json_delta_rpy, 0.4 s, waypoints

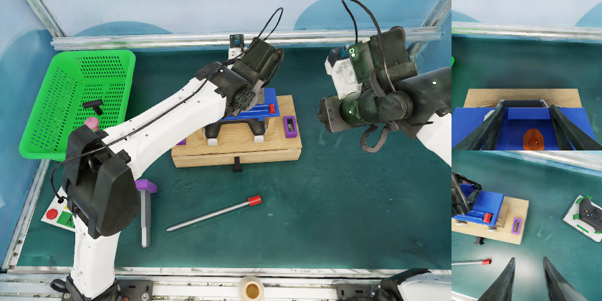R 349 -188 215, 51 14 -85, 26 -96 0, 41. L 464 11 167, 71 5 -70, 7 -100 -1, 69. Camera 2 6 708, 47 5 -88, 2 -100 -5

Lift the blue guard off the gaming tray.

{"right": {"position": {"x": 0.2, "y": 0.1, "z": -0.9}, "rotation": {"roll": 0.2, "pitch": 0.0, "yaw": 0.0}, "grip": 0.44}, "left": {"position": {"x": -0.5, "y": -0.1, "z": -0.9}, "rotation": {"roll": -0.2, "pitch": 0.3, "yaw": -0.6}, "grip": 0.69}}
